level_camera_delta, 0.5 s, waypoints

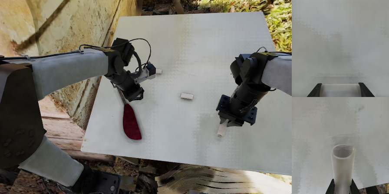R 227 499 163, -8 98 -18, 86 -3 -52, 18. L -80 504 300, 28 95 10, 48 -5 -87, 49. Camera 550, -8 87 49, 100 9 0

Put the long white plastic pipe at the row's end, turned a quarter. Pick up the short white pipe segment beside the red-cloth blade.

R506468567507549498482 L532466518523511456457
